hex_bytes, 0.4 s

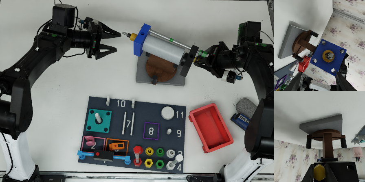R 217 867 425, -65 71 29, -42 -1 -91, 17. L -65 834 477, 93 36 13, 27 -86 43, 54. Camera 990, 1 94 34, 100 -1 0

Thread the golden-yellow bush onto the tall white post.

800800800800800800FFF80F8038197EB8147786A2
